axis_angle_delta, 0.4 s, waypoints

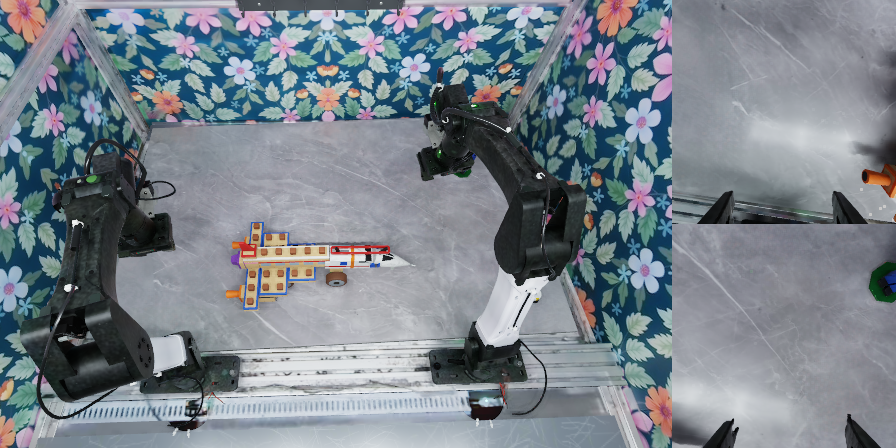R 415 -254 168, 28 -2 -96, 21 -97 8, 64. L 224 365 173, 14 3 -99, 17 -99 -1, 54. Camera -148 10 877, 51 -2 -86, -3 -100 1

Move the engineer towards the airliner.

right position: 8.0 -7.1 -2.1; rotation: 0.00 -0.28 -0.96 34.8; gripper: 6.4
left position: 0.0 0.0 0.0; rotation: -0.15 -0.96 0.22 0.1; gripper: 5.3
